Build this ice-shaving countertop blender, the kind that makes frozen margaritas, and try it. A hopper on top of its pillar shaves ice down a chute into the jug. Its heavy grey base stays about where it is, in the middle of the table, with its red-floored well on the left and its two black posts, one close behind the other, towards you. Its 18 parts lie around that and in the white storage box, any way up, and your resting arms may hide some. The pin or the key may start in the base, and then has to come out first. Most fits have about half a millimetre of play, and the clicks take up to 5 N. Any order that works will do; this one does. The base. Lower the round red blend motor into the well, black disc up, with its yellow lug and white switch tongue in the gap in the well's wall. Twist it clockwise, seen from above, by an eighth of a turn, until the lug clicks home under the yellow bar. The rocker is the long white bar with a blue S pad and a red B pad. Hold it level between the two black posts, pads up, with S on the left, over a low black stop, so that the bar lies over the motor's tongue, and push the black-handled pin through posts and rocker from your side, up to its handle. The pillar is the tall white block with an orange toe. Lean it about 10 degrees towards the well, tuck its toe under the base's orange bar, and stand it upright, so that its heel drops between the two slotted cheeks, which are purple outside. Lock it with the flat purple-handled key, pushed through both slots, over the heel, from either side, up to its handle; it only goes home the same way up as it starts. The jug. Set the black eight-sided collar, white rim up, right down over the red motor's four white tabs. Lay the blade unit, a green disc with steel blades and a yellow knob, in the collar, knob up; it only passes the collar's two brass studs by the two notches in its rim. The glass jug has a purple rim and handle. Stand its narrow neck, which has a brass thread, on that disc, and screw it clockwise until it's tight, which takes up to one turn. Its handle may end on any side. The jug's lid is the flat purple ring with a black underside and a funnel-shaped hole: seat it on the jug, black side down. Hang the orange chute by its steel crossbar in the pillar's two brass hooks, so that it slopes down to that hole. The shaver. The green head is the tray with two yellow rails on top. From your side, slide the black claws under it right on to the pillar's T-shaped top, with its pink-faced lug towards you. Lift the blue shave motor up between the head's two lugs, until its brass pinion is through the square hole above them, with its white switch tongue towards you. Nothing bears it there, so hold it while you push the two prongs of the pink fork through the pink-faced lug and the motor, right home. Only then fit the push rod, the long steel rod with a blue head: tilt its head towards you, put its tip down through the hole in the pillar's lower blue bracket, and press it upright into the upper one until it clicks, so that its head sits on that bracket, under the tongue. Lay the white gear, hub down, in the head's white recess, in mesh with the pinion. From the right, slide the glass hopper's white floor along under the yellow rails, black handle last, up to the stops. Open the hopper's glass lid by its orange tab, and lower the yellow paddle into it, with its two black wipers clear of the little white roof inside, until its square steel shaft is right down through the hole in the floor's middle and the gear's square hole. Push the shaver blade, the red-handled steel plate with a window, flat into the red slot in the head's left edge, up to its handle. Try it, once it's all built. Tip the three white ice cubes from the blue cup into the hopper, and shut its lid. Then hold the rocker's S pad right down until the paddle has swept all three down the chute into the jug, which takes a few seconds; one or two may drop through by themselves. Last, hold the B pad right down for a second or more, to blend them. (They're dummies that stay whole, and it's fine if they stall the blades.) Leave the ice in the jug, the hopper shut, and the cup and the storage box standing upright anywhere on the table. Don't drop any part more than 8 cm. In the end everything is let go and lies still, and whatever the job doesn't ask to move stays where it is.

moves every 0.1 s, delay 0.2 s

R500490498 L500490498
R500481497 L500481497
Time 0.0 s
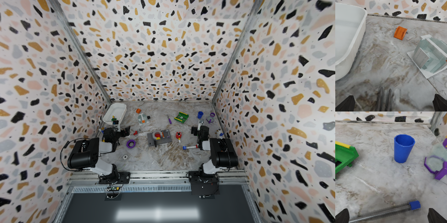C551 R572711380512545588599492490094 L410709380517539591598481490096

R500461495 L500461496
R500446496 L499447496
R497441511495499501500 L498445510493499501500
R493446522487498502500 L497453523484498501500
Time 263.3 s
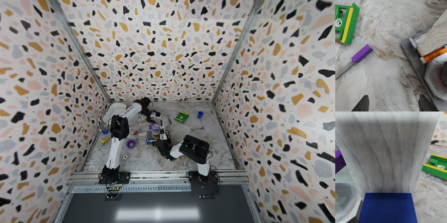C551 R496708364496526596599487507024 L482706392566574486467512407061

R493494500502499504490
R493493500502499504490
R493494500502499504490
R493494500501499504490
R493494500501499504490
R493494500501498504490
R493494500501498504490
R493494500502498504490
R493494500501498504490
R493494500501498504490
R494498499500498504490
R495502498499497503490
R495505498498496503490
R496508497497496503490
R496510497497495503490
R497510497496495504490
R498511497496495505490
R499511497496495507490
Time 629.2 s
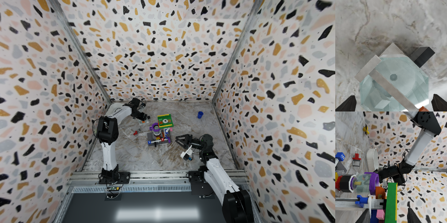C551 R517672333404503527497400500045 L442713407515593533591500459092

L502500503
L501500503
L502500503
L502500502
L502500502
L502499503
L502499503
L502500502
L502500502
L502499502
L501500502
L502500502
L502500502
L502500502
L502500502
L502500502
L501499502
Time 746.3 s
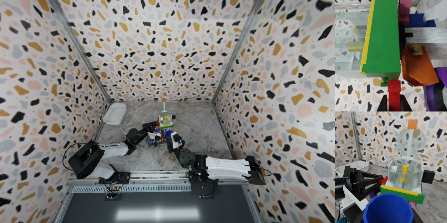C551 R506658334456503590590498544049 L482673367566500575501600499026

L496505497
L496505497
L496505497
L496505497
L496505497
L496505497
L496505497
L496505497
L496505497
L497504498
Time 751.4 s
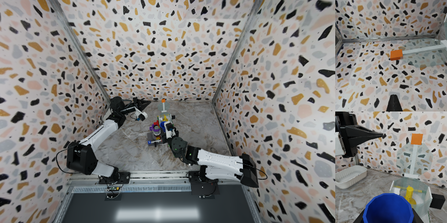C551 R497649345458504591591498542049 L475632380593496538503600503000

R488492511501499503490 L500507507495500501500
R490493509 L500507507495500501500
R493495506 L500507508495499501500
R494496506 L500506508495499501500
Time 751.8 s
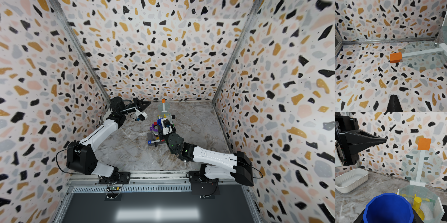C551 R493648349458503591591499542049 L475632379593496536503600503000

R493496507 L500506508496499501500
R493496508 L500506508496499501500
R492497508 L500505508496499501500
R494497505 L500505508496499501500
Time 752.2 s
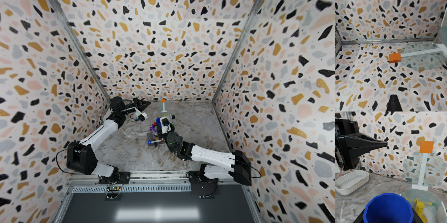C551 R491647351458503591591500542049 L475633379593497536503600502000

R496497503 L500505508496499501500
R498498502 L500505508496499500500
R498498502 L500504508497499500500
R498498502 L500505507497499500500
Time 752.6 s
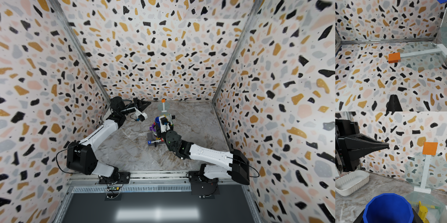C551 R490647352457503590590500543049 L475633379593497536502600501000

R498498502 L500504506
R499498502 L500503506
R499499502 L499503506
L499503506
L500503506
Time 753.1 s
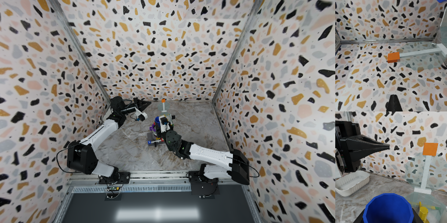C551 R490647352457502590590500543049 L475633379593497536502600501000

L500503506
L499503506
L499503506
L500503506
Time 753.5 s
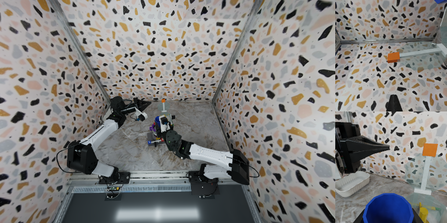C551 R490647353457502590590501543049 L475633379593497536502600501000

L500503506
L499503506
L500503506
L500503506
L499503506
L499503506
L500503506
L500503506
L499503506
L500503506
L500503506
L499503506
R500500501494500504490 L499503506
R501500502488500508490 L500503506
R502500503483500512490 L500503506
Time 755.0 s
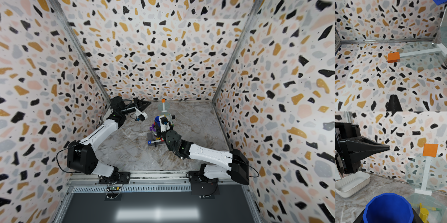C551 R489647353457502590590501543049 L475633379593497536502600501000

R502503503480500513490 L499503506
R503507502479500512490 L499503506
R503509501478499512490 L499503506
R503510501477499512490 L500503506
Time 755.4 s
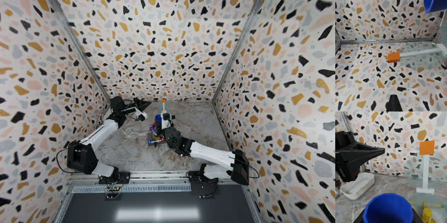C551 R490644354457508590589518541049 L475633379593497536502600501000

R503511501476499513490 L500503506
R502510500476499513490 L499503505
R501512499476499512490 L499502505
R501512499476499511490 L499502505
